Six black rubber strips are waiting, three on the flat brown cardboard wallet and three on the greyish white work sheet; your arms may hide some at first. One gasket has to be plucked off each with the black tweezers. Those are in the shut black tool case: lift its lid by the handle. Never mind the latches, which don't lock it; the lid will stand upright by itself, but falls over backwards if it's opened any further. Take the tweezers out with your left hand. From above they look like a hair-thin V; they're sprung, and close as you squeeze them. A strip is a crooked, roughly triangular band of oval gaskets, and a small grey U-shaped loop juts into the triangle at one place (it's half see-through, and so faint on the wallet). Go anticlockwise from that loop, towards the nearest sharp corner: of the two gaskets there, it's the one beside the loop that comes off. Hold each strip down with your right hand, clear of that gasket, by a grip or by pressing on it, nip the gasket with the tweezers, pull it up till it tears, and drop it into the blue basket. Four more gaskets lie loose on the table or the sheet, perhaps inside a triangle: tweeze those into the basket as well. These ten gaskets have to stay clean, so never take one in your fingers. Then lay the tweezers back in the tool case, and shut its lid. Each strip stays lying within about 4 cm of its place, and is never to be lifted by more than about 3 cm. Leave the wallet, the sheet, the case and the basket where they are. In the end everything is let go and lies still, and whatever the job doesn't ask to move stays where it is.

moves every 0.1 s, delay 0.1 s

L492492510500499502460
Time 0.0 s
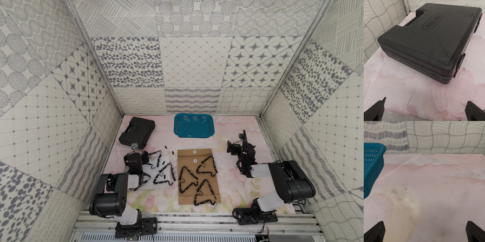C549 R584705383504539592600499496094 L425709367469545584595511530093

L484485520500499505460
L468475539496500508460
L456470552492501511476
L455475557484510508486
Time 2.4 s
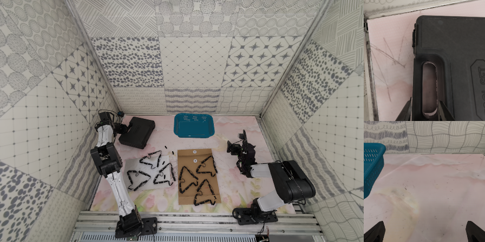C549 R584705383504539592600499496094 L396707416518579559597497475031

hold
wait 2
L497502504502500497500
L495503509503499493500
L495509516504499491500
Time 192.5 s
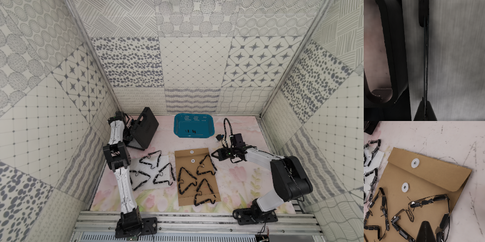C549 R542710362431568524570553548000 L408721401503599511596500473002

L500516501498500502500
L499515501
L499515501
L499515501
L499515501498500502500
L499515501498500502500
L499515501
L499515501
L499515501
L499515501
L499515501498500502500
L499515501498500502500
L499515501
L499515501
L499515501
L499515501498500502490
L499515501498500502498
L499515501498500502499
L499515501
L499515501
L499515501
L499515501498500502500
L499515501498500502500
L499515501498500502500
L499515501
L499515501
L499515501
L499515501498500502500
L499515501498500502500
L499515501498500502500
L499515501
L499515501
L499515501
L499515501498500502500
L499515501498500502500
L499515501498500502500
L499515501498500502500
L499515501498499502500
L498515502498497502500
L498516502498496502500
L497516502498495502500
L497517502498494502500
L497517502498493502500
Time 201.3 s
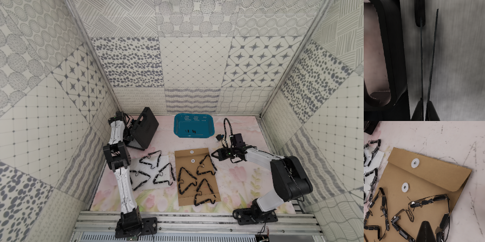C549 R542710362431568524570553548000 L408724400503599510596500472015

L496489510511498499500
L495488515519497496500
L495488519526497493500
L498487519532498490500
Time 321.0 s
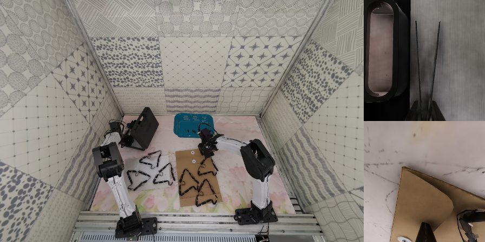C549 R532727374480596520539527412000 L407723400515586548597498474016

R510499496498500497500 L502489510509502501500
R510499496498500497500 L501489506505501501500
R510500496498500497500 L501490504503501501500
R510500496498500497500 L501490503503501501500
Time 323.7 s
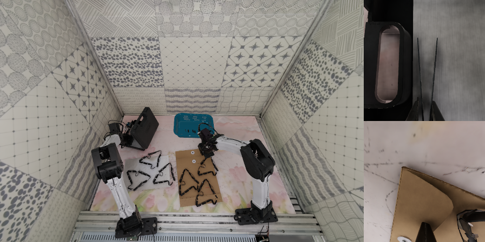C549 R532727374480596520539527412000 L408720402515583554596500473012

R510492497498500497500 L501510500498499499495
R509492497 L500509500498499500495
R506492499 L500507500498499500495
R502493501 L498506499
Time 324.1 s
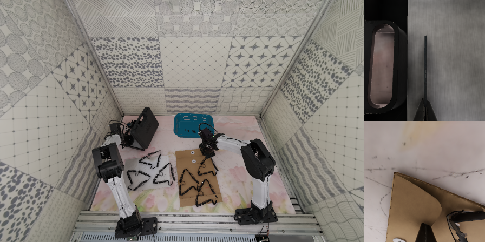C549 R535727372483597516539522411000 L409722402516583554596499473002

R499493504 L498505498
R496492507504500502500 L499505497
R494491509505500503500 L499505497
R494492509505500503500 L499505497498499500507
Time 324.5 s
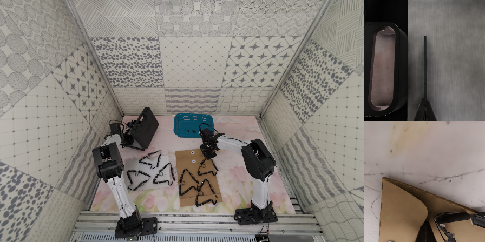C549 R536728370485598514540519410000 L409722403516583554596499473002

R494492508504500503500 L499505497
R494494507504500503500 L499505497
R495496505503499503500 L500505497
R496498504 L500505497
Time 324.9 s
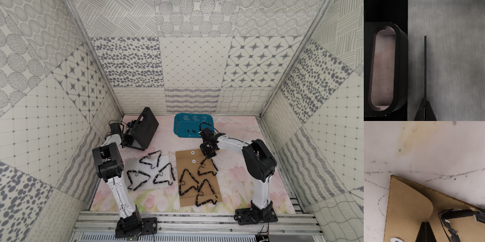C549 R536726372484597517540523411000 L409722403516583554596499473002

R497499502 L500504497
L500504497
L500504497
R500501498 L500504498
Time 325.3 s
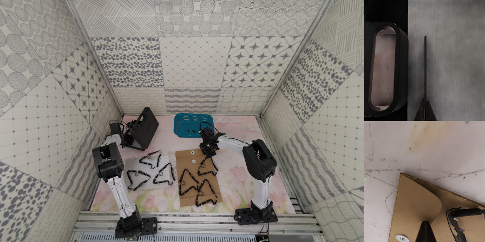C549 R535725373482597519540524412000 L409722403516583554596499473002

R500501498 L500504498
R500501498 L500504498
L500504497
L500504497
L500504498
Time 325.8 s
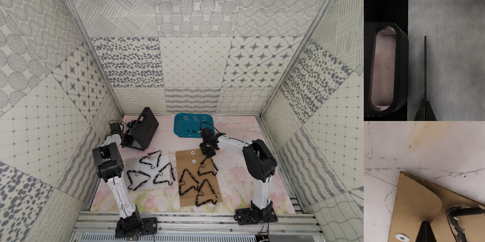C549 R535726372482597518540524412000 L409722403516583554596499473002

L500504498
L500504498
L500504498
L500504498
L500504498499500500514
L500504498499500500506
hold
L501500498
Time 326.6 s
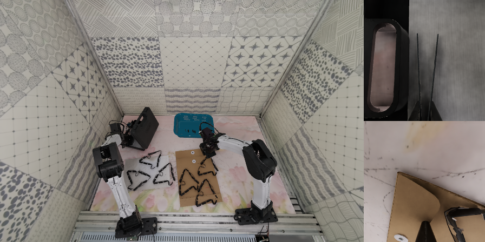C549 R535726372482597518540524412000 L408723403515583554597499474006

L501500497
L501500497
L502500498
L502500498
L502500498
L501499498
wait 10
L501500499500501500495
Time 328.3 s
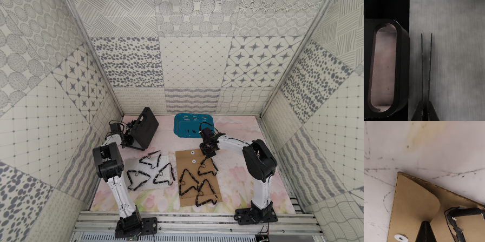C549 R535726372482597518540524412000 L408723403515583554597499474006

L501500499500501500495
L501500498
L501500499
L502500499
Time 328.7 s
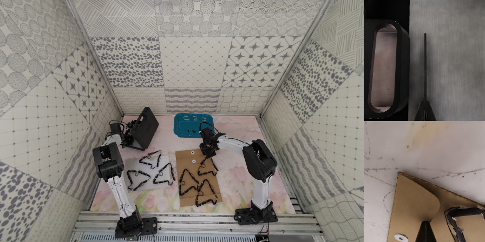C549 R535726372482597518540524412000 L408723403515583554596500474002

L502500499500501500505
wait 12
L501500498500500500514
L500500498500500500507
L500500498
hold
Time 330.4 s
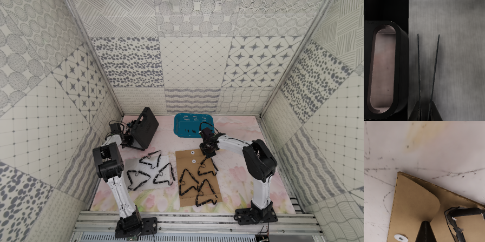C549 R535726372482597518540524412000 L408723403515582555596500473007

hold
hold
hold
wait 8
R498484503503501502500 L499482502503500501500
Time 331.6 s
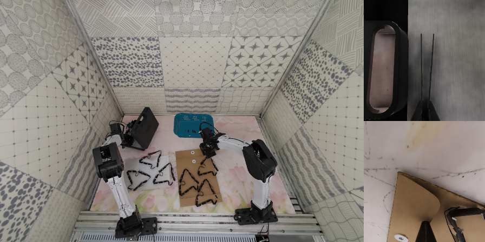C549 R535726372482597518540524412000 L408723403516583554596500473007

R496468506507501504500 L498465505506500503500
R495456507510500506500 L488446507510499505500
R493452508511499507500 L477427514516498508500
R492464504509496506500 L459409519520497513500
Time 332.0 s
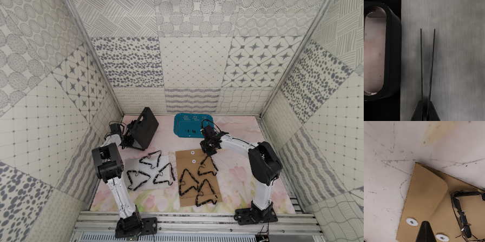C549 R534714374477594527538534414000 L409722397516587547596497474007

R491477500506494504500 L441393523523495518500
R489486497504491503500 L432382520523496522500
R488488494504489503500 L433380512521497524500
R487487492504486503500 L446382497517500526500
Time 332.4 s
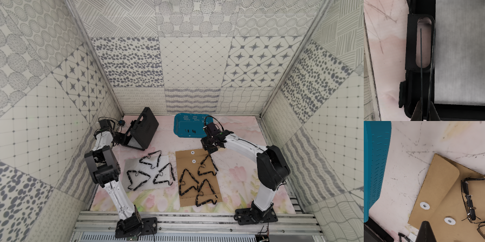C549 R533707374473591531541540418000 L393703395502586551597510479007

R485486490505484503500 L456384486513501527500
R483486487506481503500 L474387475508505528500
R483488484507479503500 L485388468504508530500
R483489482508478504500 L505397461500513530500
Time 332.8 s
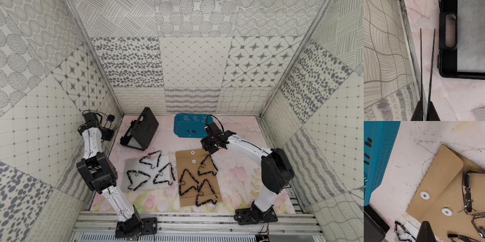C549 R531703371467590530551544426000 L385681384487588546593527475007

R483489483509477504500 L520407456496516529500
R483491483510476504500 L534424457494521527500
R483492484510476504500 L543436461493524525500
R485494483510476504500 L544450465493526522500
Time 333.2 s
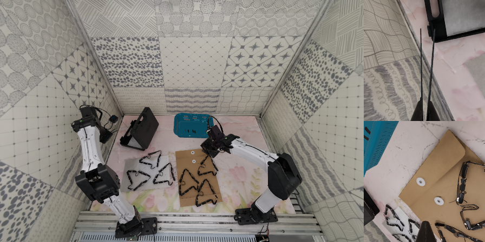C549 R529701364460587529564549440000 L396665367476591533578539451007

R485495484511477504500 L543461467493526520500
R486496484511478505500 L542472470493527518500
R486496484511478505500 L541477474494527517500
R487497485511478505500 L539481479496528515500
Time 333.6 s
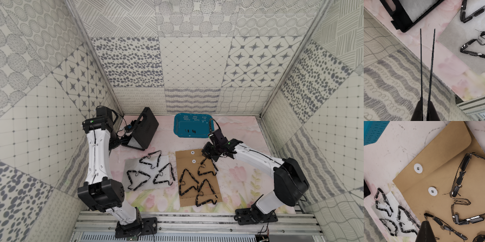C549 R528702358454585526573553456000 L414663351472594520553532421007

R487497485512478505500 L537483482498528514500
R488498484512479505500 L535488486499528512500
R488498483512479505500 L535491488500529510500
R488498482513478505500 L535496492501529509500
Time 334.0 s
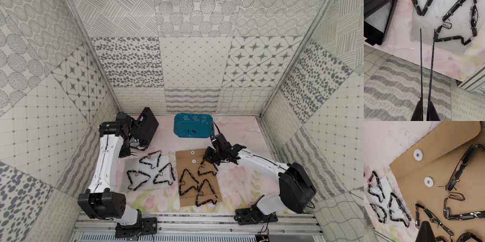C549 R528703352449582524578556474000 L428666340466593512520520404007

R488499482513478505500 L536500494501529507500
R489500481514477506500 L539505496501530506500
R489500480515477506500 L540508497501530504500
R490501477516475507500 L546517499500530501500
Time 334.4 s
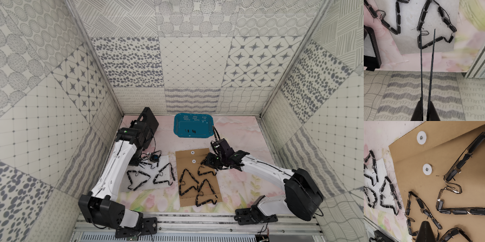C549 R528705344444580522581559494000 L440673331462592510485504401007

R489501475518473507500 L551523503499530499500
R490501473520471508500 L560532511500527494500
R489501471522470509500 L569539520501524489500
R489499471522470510500 L577544534502516482500
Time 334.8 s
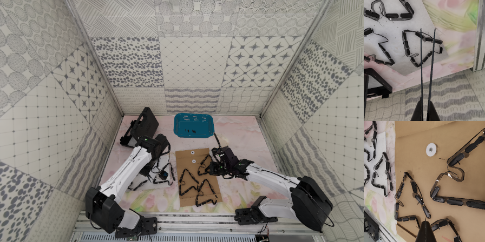C549 R529709334437575518578560521000 L453684325459591507454486412007

R488496473523471510500 L583545543503510476500
R487493477522473510500 L582540557507501469500
R486492479520475510500 L581534567509495466500
R487491485517480509500 L572522571512492466500
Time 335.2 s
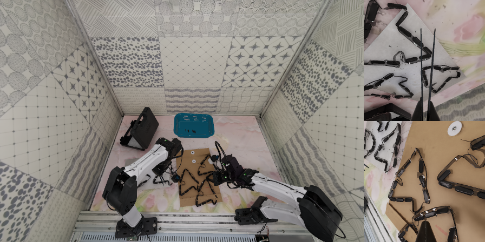C549 R529711324430569515566557548000 L469701331469595499447482417007

R487491488513484508500 L562514570513490468500
R488495492509488506500 L547506559513491474500
R489499494505490504500 L539502550512493478500
R491500496503492504500 L534496541512495482500
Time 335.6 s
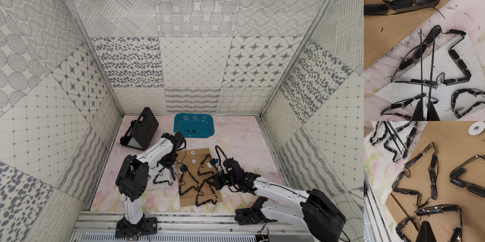C549 R528711321426566513560554559000 L478708342484599497451489413007

R491499497502494504500 L529492535512496484500
R492497497501495504500 L527489532512497485500
R491495498501495504500 L525488531512497486500
R491495498501496504500 L524487530512497487500
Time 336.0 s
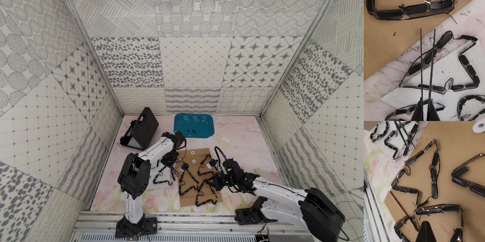C549 R528711321426566512559554560000 L479709343486599496452490413007

R492495499501496504500 L524487531513497487500
R493495499501496503500 L521490527512497489500
R494496499501497502500 L515494520509498491500
R496497500 L510496514506499494500
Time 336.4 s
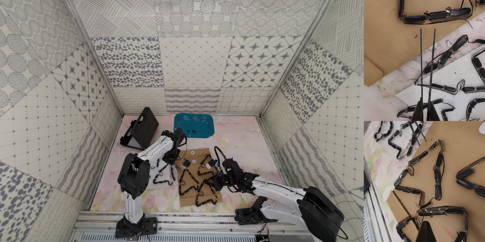C549 R526711320424565510555555562000 L484707348494600503453500412007

R497497501 L507496510505499496500
R498497502 L504496506504500498500
R499497502 L502497503
R499498502 L500497500
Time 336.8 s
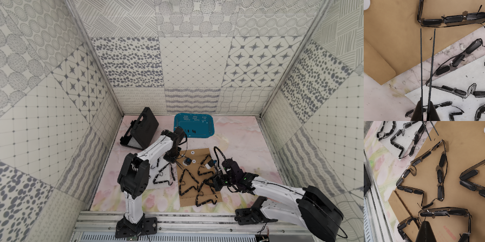C549 R526711320424564510554555563000 L485707351498600506454505411007

R499498502 L499497499
L499497498
L499498499
L499498499
